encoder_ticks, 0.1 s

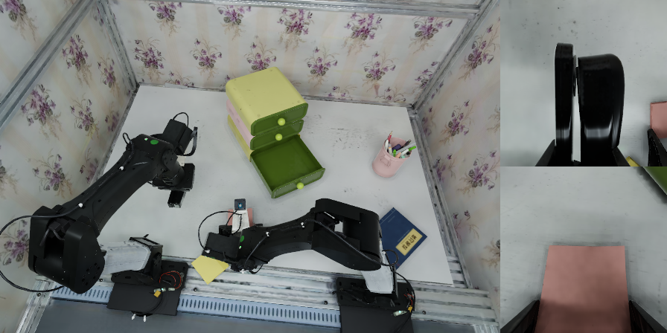R joints 84 119 66 -22 43 69, 158 73 13, 71 11 -70, 16 -99 0, 75. L joints -17 68 53 -61 -4 -18, 222 248 131, 25 0 -97, 2 -100 1, 40. Camera -196 28 875, 56 3 -83, 9 -100 2
2999,3398,2798,1795,2539,2831,75,1858,2818,2648,1355,2002,1843,40

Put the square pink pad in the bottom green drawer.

3006,3361,2815,1726,2536,2842,35,1730,2946,2772,1361,2039,1960,0
